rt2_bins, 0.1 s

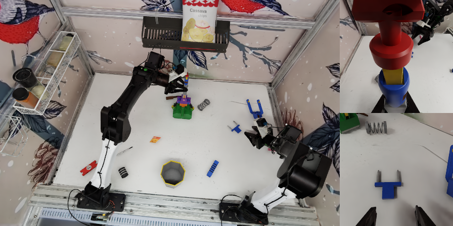R 373 -372 63, 68 52 -52, 63 -77 6, 47. L 489 -22 231, -1 -92 -39, -100 1 -1, 18. Camera -92 14 935, 53 3 -85, 8 -100 1

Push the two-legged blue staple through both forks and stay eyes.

0 128 128 128 127 128 128 118 128 128 128 128 128 128 241
